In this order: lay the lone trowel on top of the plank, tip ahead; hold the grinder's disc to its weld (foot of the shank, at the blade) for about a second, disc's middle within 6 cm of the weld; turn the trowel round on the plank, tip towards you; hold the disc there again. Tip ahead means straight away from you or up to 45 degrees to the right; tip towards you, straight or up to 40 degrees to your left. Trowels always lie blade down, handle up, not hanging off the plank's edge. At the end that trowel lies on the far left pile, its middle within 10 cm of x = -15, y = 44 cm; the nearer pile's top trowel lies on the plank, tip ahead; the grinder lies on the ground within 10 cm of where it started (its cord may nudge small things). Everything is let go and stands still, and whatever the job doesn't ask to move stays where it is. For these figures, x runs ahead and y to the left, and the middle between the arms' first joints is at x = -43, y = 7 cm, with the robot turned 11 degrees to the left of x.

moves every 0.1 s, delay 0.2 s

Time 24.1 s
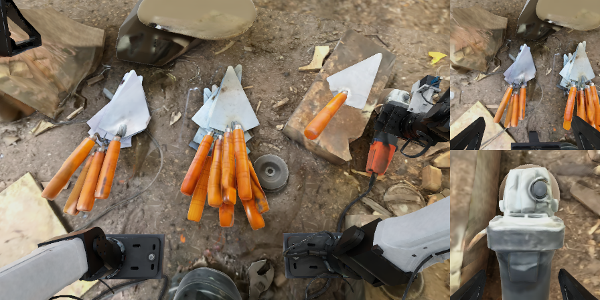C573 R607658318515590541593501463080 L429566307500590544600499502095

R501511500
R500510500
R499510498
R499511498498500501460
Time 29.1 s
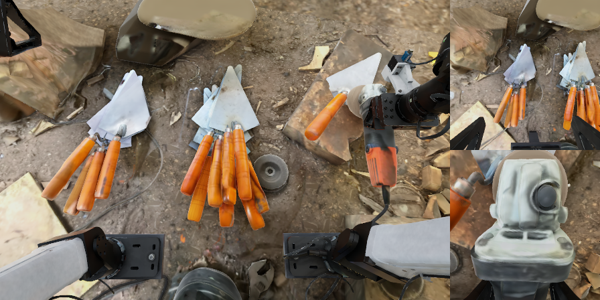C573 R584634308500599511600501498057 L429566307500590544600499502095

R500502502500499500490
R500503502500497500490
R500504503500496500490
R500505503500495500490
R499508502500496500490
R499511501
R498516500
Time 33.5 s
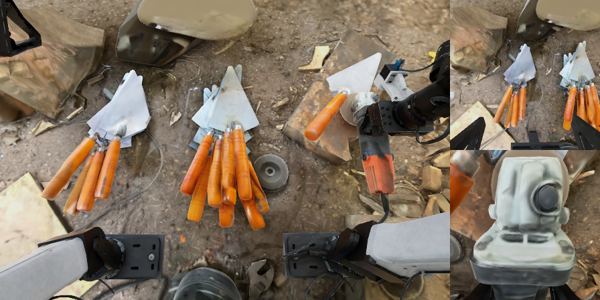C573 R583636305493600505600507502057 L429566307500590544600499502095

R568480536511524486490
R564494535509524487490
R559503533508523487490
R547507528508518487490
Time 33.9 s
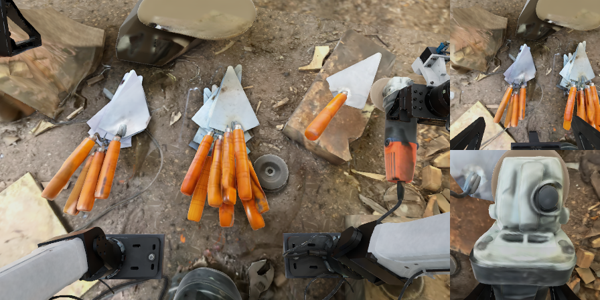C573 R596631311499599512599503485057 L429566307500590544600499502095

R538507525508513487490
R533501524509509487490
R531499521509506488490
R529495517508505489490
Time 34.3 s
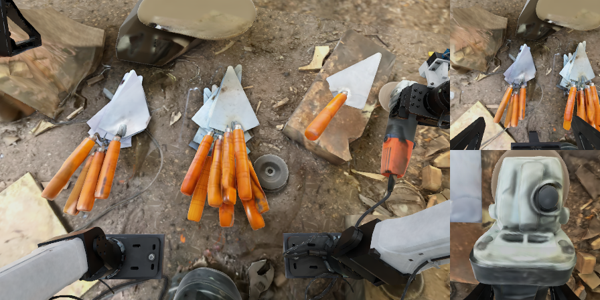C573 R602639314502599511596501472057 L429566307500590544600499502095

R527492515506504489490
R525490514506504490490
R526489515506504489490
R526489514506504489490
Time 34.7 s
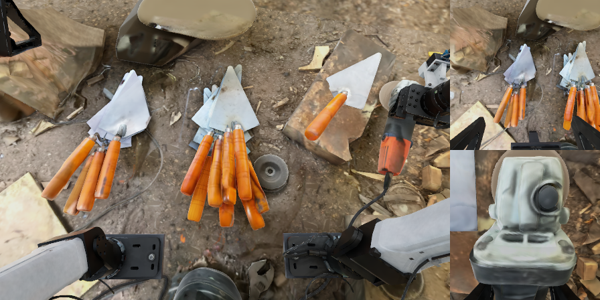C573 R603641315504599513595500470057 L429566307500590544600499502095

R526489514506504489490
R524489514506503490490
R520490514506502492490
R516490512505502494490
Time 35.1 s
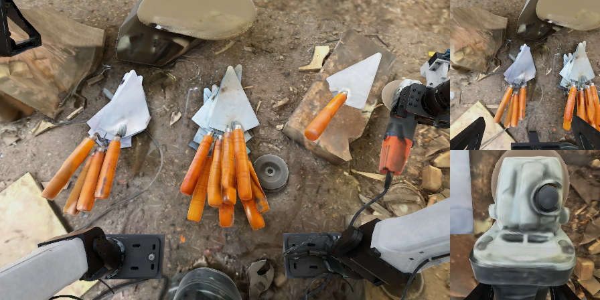C573 R605641315507599513595497469057 L429566307500590544600499502095

R512491510504501496490
R508492508503500497490
R506494507503500498490
R503496505
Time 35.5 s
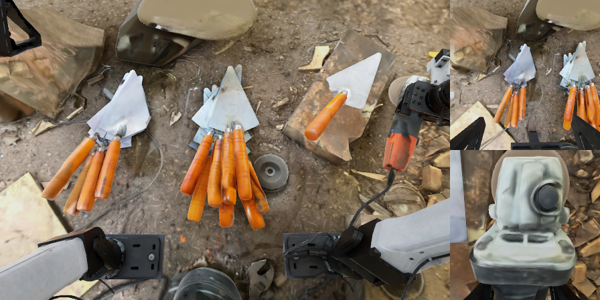C573 R608640317511598516594494467057 L429566307500590544600499502095

R502497503
R501498502
R500498502
R500498502
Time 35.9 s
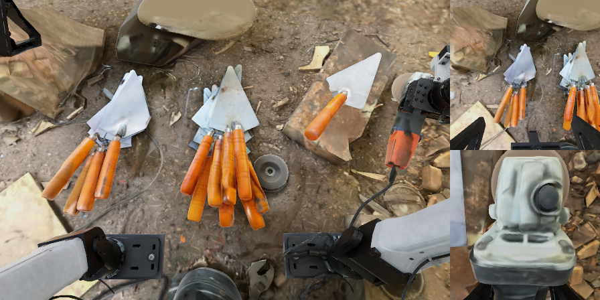C573 R609639318513598517594494467057 L429566307500590544600499502095

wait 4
R500504500
R500509500
R500519499
R500530498
R499539496499500500490
R497546492
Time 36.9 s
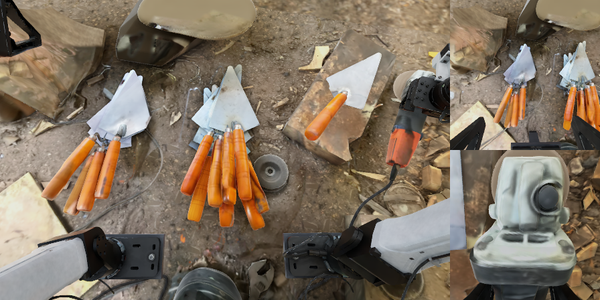C573 R610639320514597519594493467057 L429566307500590544600499502095

R495545489496501501490
R494541489497500501490
R495537491
R496534492
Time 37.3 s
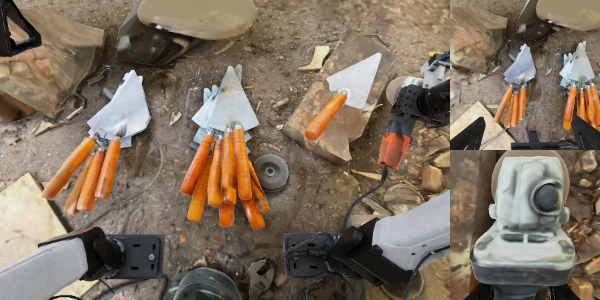C573 R610649320514597519594493467057 L429566307500590544600499502095

R496530492
R495526491
R494520489
R494516489
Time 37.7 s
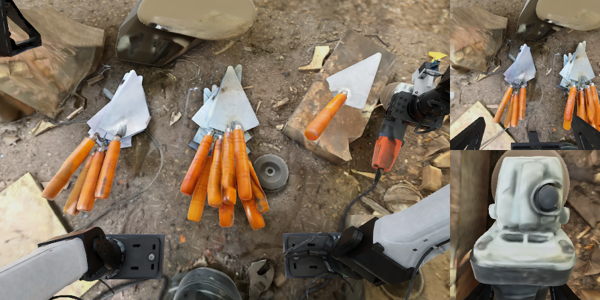C573 R611656321514597520594493467057 L429566307500590544600499502095

R493514488497500501524
R493514488497500501524
R493514488497500501521
R483524474491500506500
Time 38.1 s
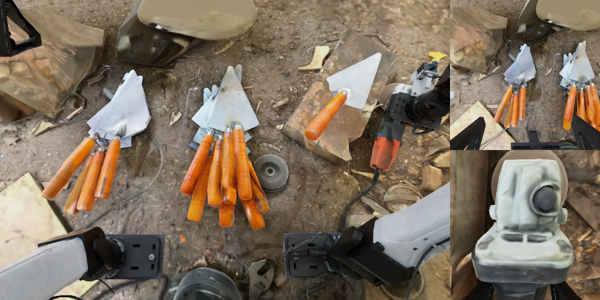C573 R612655323517596523594492466069 L429566307500590544600499502095

R476534465486500509500
R476533465486500510500
R479520470488500508500
R485504477491500506500
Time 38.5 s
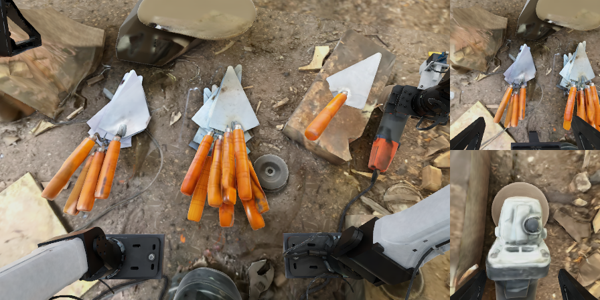C573 R614654325520594527593490466080 L429566307500590544600499502095

R491475485494500504500
R495450490497500502500
R497428495500498500500
R498417499502495499500
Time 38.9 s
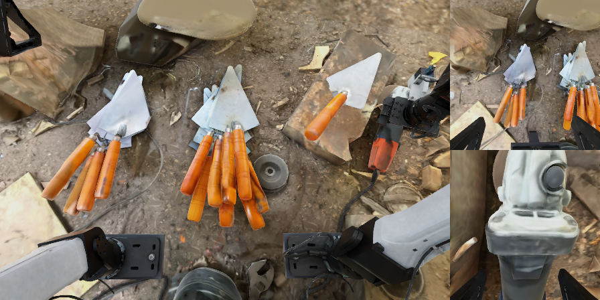C573 R609656317513598517594493467080 L429566307500590544600499502095

R485429500501481501500
R471446498499469504500
R455464500497452507500
R446472505497441508500
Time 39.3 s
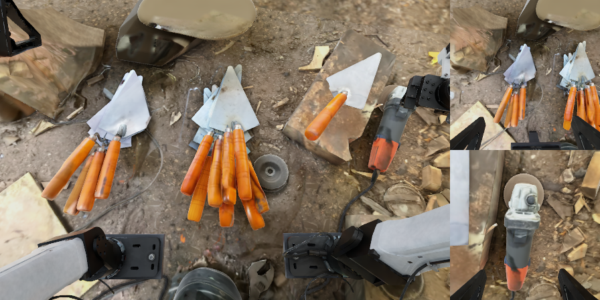C573 R609632319516596522596490474080 L429566307500590544600499502095

R440474512499433508500
R438474513500429508500
R440481510499428507500
R442490506497428506500
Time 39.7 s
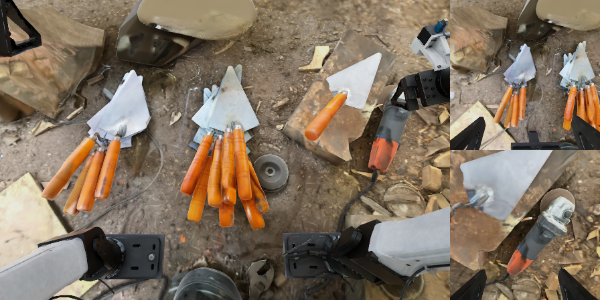C573 R597625321499597522596495527080 L429566307500590544600499502095

R442503502494428504492
R443509498493428502492
R447508497495431501491
R452506497496433500495
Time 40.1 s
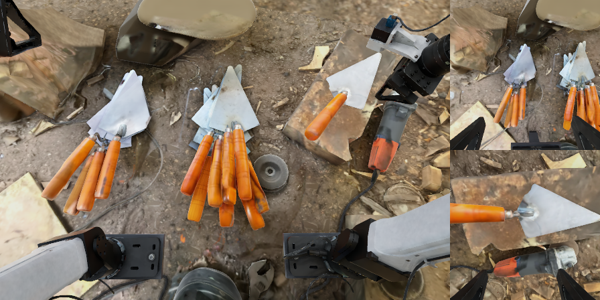C573 R582622326485598514556497583075 L429566307500590544600499502095

R465503496497447500500
R475502495497459500500
R486501492496475501500
R493500492496486501500
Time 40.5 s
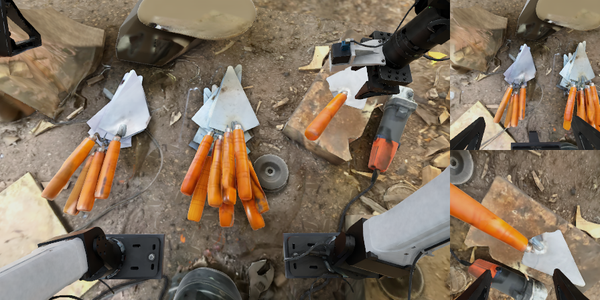C573 R568624328482598502497497600068 L429566307500590544600499502095

R495500492496492501500
R494500493496495501500
R494500493496497502500
R494500493495498502500
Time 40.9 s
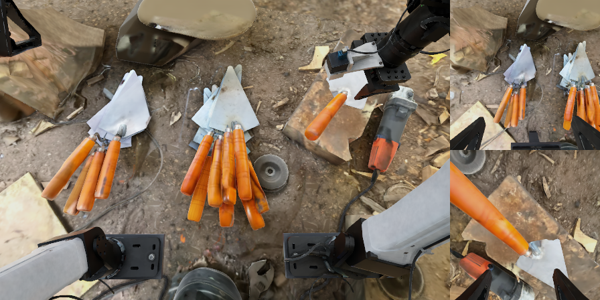C573 R567624327483598500483497598068 L429566307500590544600499502095

R495500495496499502500
R496500496497499502500
R497500497
R498499499
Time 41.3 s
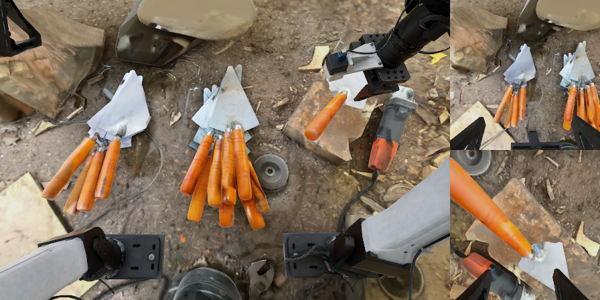C573 R567624326482598497480500598068 L429566307500590544600499502095

hold
R498500501
R499500501
hold
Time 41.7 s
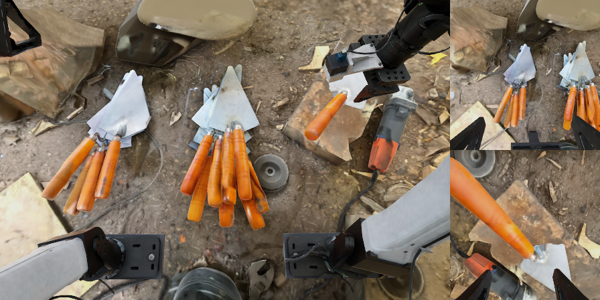C573 R566624326481598495480501598068 L429566307500590544600499502095

hold
hold
hold
R500508500
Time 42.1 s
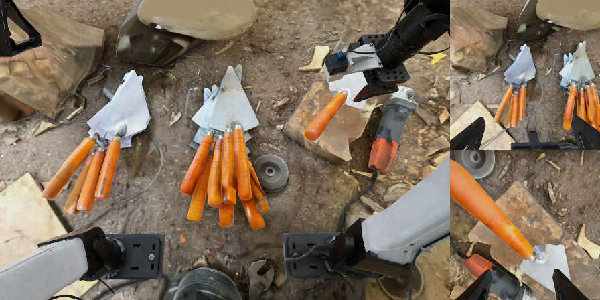C573 R566624326481598495480501598068 L429566307500590544600499502095

R500515500
R501531500
R501544499
R501547501
R502542504
R502529509504500498492
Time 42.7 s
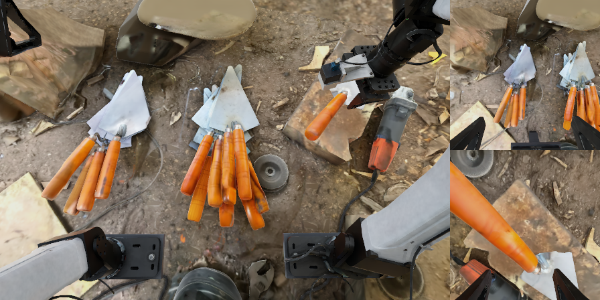C573 R565633324480598493480503598068 L429566307500590544600499502095

R501521511504500498492
R498512515503499499490
R494507516502498499493
R492502521502497499491
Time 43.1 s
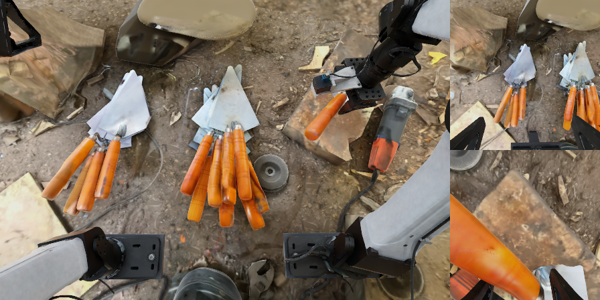C573 R565642326480598494480502598059 L429566307500590544600499502095

R490498525503497499494
R489497524503497499492
R490498521502497499495
R492499516501498500495
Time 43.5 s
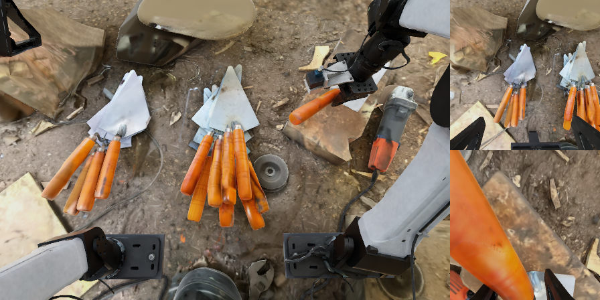C573 R563643331481598494475501597048 L429566307500590544600499502095

R495499513
R498499508500500500460
R499499505500500500460
R500500505501501499475
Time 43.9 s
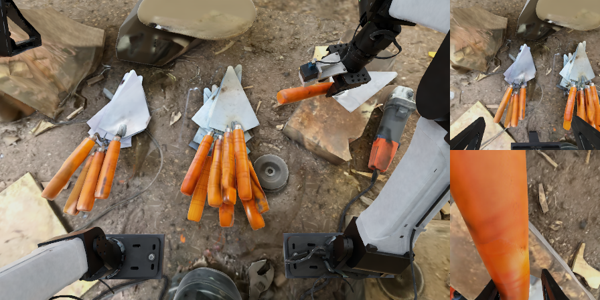C573 R560643336481598493472501596035 L429566307500590544600499502095

R500500504502500499475
R500500504502500499475
R500495503
R501489502
R501476501502502499490
R501463500502503499490
R503455506501513500490
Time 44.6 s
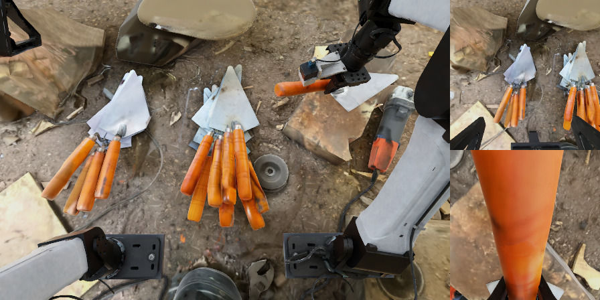C573 R560643336481598492472502596027 L429566307500590544600499502095

R505451512501523501490
R507455522501539502490
R508463526500550503490
R513473526499558504490
